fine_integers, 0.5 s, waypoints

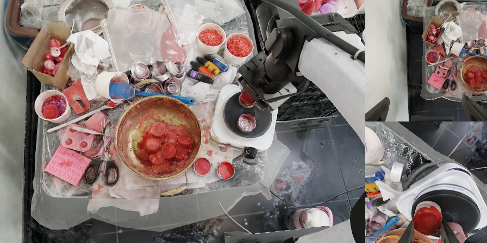R 334 -193 86, 6 6 -100, -82 -56 -9, 31. L 277 273 317, 47 -2 -88, -1 -100 2, 92. Camera 106 6 678, 29 -8 -95, -9 -99 5
33415,-19283,8619,-27056,14261,-438,3119,27672,27325,31652,30271,-14,7567,9180

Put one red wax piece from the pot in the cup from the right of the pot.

33309,-19387,8430,-27105,14221,-384,2770,27682,27325,31679,30265,-15,7586,9180
